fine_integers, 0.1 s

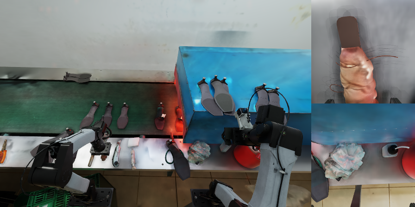R 187 -356 314, 47 -1 -88, -3 -100 0, 92. L 219 297 20, -2 0 -100, -1 -100 0, 54. Camera -109 2 856, 67 -1 -75, 0 -100 2
18673,-35647,31407,30443,-507,7553,9220,21862,29716,1973,-31401,136,364,5411

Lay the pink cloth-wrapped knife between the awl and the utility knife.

18675,-35646,31409,30433,-501,7578,9220,23155,29788,7376,-31418,165,-1062,5528
